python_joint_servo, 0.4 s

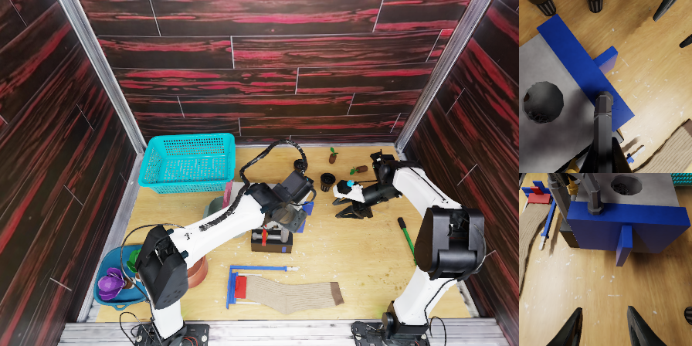R joints -3 104 81 -69 -48 -93, 332 -194 140, 0 74 -68, 100 -1 0, 40. L joints -52 103 92 -50 -5 -10, 290 -42 171, 38 -32 -87, -66 -75 0, 12. Camera -117 52 882, 63 0 -78, -1 -100 -1
right.servo_j([-0.057, 1.815, 1.405, -1.204, -0.836, -1.631])
right.gripper.move(0.040)
left.servo_j([-0.911, 1.801, 1.609, -0.865, -0.095, -0.168])
left.gripper.move(0.012)

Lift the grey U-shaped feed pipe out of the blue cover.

left.servo_j([-0.922, 1.682, 1.482, -0.708, -0.130, -0.169])
left.gripper.move(0.000)
